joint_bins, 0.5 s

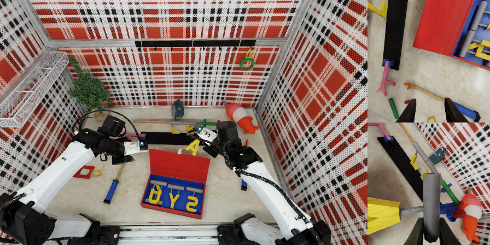R joints 22 65 59 -30 -1 -36, 325 -166 254, 74 32 -58, 64 -61 48, 19. L joints -23 79 74 -63 8 60, 273 161 198, 29 -28 -91, -95 -14 -27, 38. Camera -124 -61 882, 65 -1 -76, -1 -100 0

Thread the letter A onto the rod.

152 145 132 155 142 94 42 184 137 163 112 172 144 112
